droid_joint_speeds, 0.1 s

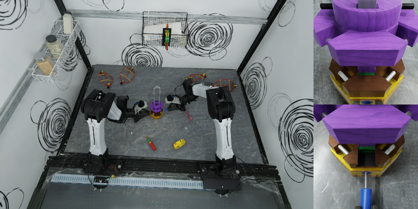R joints 18 132 89 -43 -49 -85, 367 -44 27, -20 73 -65, 97 26 -1, 11. L joints -12 120 37 43 57 35, 331 91 26, 25 -91 -34, -96 -27 0, 16. Camera -197 24 930, 55 1 -84, 4 -100 1

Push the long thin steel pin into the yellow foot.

[0.05, -0.01, -0.02, 0.03, 0.00, -0.02, 1.00, 0.00, 0.00, 0.00, 0.00, 0.00, 0.00, 0.83]
